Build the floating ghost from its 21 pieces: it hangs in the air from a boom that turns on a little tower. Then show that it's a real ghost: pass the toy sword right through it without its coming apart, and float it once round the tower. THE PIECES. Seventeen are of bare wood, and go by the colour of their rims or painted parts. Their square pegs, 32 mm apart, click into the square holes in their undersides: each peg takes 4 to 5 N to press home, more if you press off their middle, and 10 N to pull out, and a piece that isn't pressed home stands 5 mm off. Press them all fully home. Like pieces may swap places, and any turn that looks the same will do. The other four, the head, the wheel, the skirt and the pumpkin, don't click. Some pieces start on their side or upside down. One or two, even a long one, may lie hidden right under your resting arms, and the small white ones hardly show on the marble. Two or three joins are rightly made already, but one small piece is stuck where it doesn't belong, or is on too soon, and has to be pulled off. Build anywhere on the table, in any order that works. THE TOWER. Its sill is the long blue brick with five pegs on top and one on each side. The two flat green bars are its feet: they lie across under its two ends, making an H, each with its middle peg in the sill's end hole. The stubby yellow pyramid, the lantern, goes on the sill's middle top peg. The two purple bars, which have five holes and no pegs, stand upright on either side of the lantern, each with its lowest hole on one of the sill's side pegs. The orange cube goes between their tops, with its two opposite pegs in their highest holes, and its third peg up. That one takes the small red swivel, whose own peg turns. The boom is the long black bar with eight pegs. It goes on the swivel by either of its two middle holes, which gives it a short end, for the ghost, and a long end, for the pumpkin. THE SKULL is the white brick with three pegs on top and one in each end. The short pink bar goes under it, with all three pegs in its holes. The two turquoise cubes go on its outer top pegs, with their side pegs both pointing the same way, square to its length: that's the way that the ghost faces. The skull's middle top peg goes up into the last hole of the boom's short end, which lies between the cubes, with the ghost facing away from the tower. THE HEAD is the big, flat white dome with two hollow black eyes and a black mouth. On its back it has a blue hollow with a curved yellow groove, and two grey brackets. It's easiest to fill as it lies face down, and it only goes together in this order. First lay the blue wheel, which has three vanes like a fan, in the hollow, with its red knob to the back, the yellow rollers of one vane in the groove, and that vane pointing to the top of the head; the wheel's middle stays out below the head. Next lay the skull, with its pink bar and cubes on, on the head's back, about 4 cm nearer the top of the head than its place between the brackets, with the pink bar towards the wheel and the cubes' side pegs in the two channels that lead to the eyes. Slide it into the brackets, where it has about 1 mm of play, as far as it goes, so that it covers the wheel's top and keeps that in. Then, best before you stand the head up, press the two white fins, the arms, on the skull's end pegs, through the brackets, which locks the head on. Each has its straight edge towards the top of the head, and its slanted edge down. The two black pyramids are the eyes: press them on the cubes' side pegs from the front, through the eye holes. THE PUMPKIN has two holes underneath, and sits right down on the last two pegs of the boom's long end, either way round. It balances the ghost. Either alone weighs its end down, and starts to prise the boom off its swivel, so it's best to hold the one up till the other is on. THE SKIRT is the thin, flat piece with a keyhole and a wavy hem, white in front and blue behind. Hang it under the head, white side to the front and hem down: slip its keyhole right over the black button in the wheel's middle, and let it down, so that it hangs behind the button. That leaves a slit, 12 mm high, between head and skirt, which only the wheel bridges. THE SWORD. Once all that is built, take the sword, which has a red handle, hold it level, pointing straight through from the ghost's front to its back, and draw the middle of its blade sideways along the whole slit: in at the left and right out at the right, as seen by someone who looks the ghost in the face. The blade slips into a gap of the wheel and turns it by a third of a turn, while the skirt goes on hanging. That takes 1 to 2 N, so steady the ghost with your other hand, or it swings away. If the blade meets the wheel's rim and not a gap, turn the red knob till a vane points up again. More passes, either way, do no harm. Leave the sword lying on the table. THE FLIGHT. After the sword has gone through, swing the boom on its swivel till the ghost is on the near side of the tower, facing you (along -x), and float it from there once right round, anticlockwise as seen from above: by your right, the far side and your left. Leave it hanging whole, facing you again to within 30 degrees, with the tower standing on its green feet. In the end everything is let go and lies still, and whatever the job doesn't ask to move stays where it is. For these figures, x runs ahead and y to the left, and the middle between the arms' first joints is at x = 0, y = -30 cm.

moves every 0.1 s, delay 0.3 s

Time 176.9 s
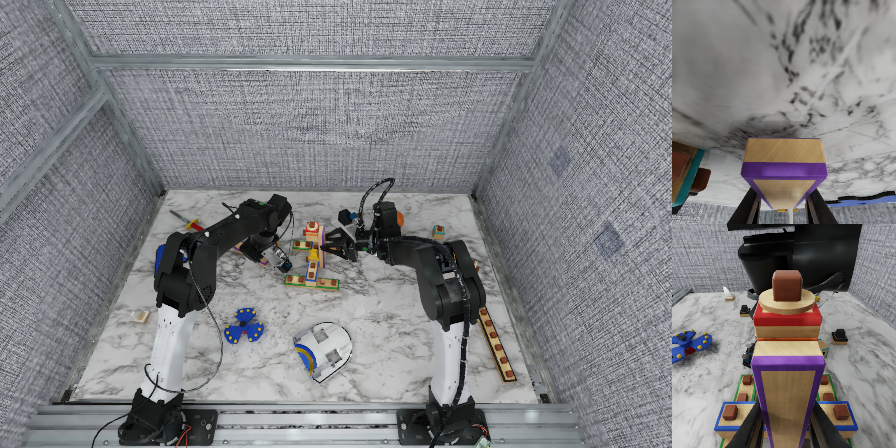C550 R491688387403521509509500600030 L439712395466592520448500414031

L517427489502488474490
L520432491503488473490
L521439495505489473490
L523444499506490473490
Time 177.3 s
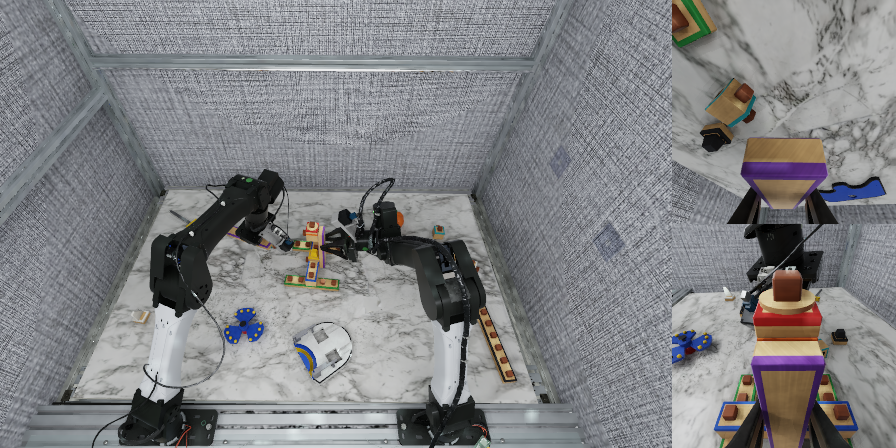C550 R491688387403521509509500600030 L442695396482596519458510410031

L524449500505490472490
L525450501505491471490
L523459494501491471490
L522466487496491472490
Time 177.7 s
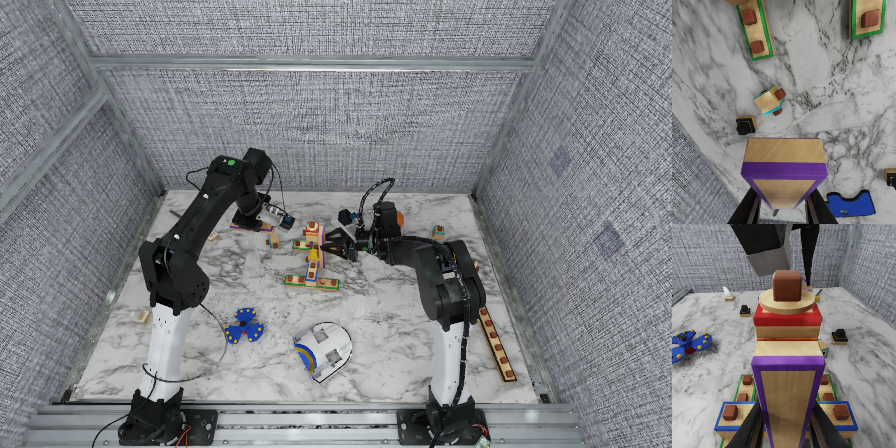C550 R491688387403521509509500600030 L447680397503598522471522407031

L521470480493492472490
L521469475492492472490
L522470476493492471490
L524469483496492469490
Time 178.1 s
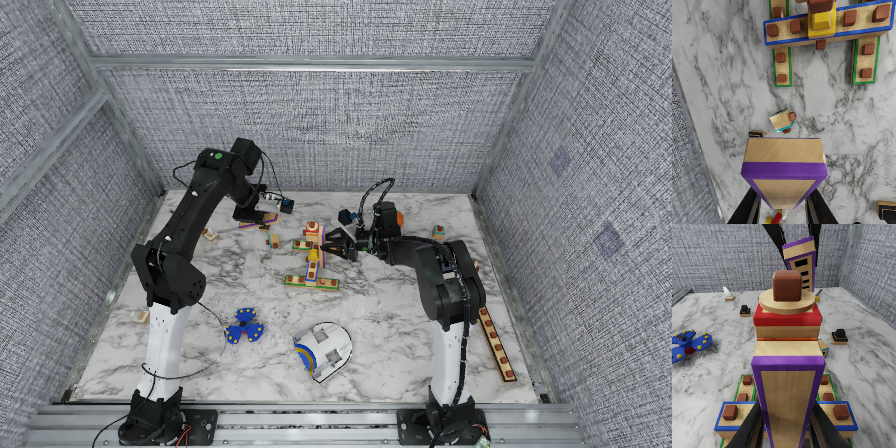C550 R491688387403521509509500600030 L452675397523595520485524404031

L528473491498492468490
L530477497500493467490
L531483500501494467490
L531486502502495466490
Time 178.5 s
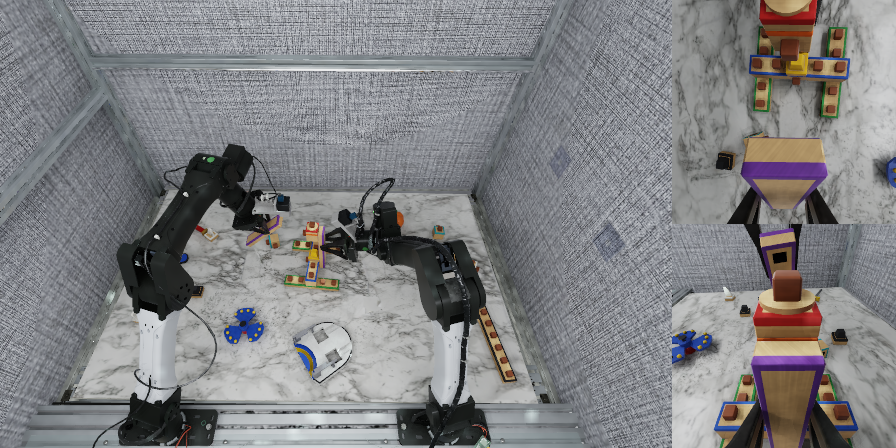C550 R491688387403521509509500600030 L456675389542590510499511401031

L530489504503496468490
L528488506505497470490
L523480508507499476490
L520476508509500480490
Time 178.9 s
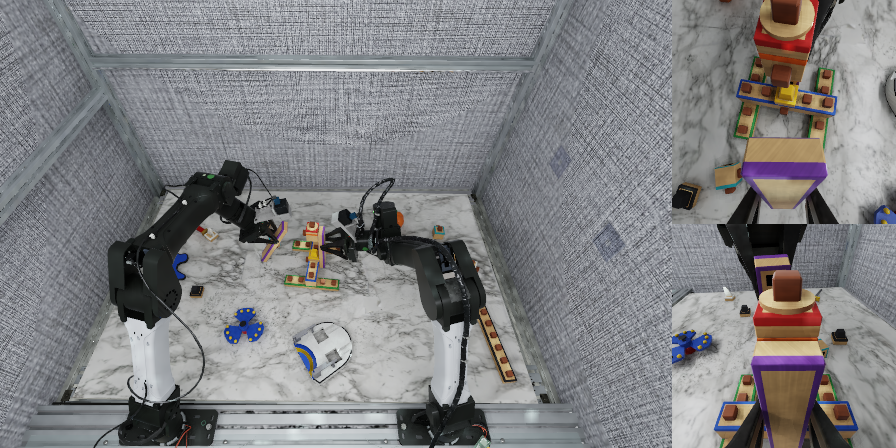C550 R491688387403521509509500600030 L461682386562579506509500400031

L518474508509500484490
L516479504508501486490
L513476502507501488490
L514475502507502490490
